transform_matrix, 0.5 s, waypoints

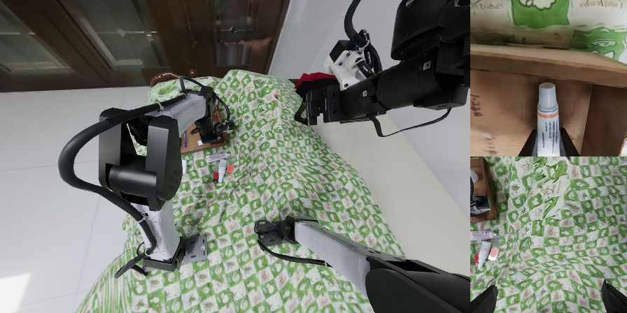R 278 -233 326, 46 1 -89, 0 -100 -1, 92. L 413 44 38, 7 -7 -100, -98 -17 -6, 18. Camera 89 17 568, 39 -13 -91, -15 -99 7
right matrix: 0.889 0.004 0.459 0.278 -0.001 -1.000 0.011 -0.233 0.459 -0.010 -0.889 0.326; gripper: 0.092
left matrix: 0.163 -0.984 0.074 0.413 -0.984 -0.168 -0.067 0.044 0.078 -0.062 -0.995 0.038; gripper: 0.018

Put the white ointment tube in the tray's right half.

right matrix: 0.888 0.004 0.460 0.278 -0.001 -1.000 0.011 -0.233 0.460 -0.010 -0.888 0.326
left matrix: 0.148 -0.986 0.074 0.411 -0.986 -0.154 -0.072 0.044 0.082 -0.063 -0.995 0.023; gripper: 0.012
